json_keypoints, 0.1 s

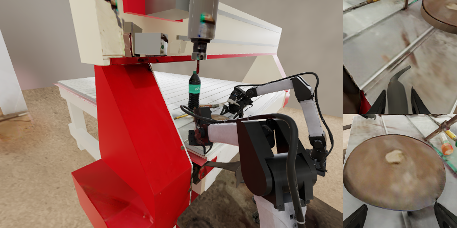R 465 -288 215, 27 83 -48, 96 -28 5, 90. L 438 76 217, 56 -59 -58, -72 -69 0, 33. Camera 74 638 605, 64 -68 -37, -73 -69 0
{"right": {"points": [432.2, -388.2, 273.0, 411.7, -272.6, 212.6, 517.5, -303.6, 218.1]}, "left": {"points": [371.0, 146.5, 287.1, 418.9, 57.3, 217.4, 457.5, 94.0, 217.3]}}

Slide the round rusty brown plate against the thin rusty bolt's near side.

{"right": {"points": [417.6, -362.5, 271.5, 397.9, -245.1, 213.7, 504.3, -279.2, 216.3]}, "left": {"points": [371.1, 146.4, 287.2, 420.9, 58.9, 217.5, 455.9, 92.2, 217.4]}}
